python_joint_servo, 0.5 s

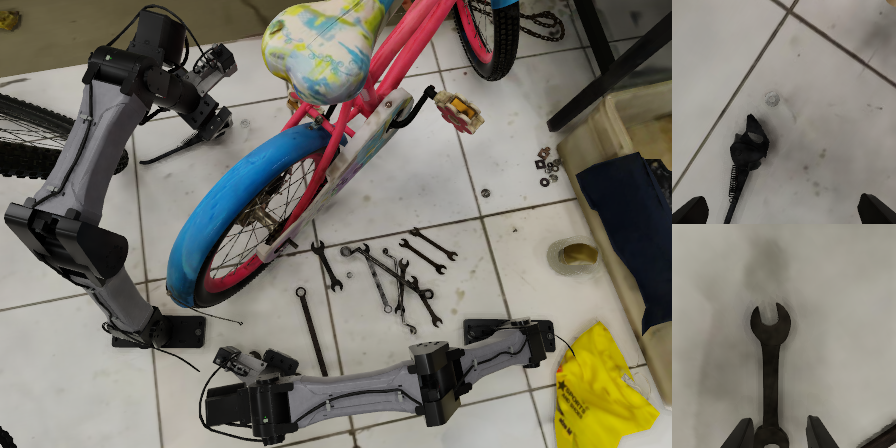R joints 100 147 141 -76 7 33, -71 130 53, 8 15 -99, 91 -41 1, 33. L joints -14 116 116 -70 9 28, 447 257 184, 29 -21 -93, -68 -73 -4, 90. Camera 64 10 881, 21 -1 -98, 1 -100 1
right.servo_j([1.744, 2.558, 2.456, -1.320, 0.117, 0.581])
right.gripper.move(0.033)
left.servo_j([-0.238, 2.026, 2.027, -1.217, 0.151, 0.491])
left.gripper.move(0.090)

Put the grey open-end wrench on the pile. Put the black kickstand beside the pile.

right.servo_j([1.743, 2.547, 2.436, -1.298, 0.115, 0.580])
right.gripper.move(0.034)
left.servo_j([-0.207, 2.104, 1.947, -1.056, 0.079, 0.626])
left.gripper.move(0.092)
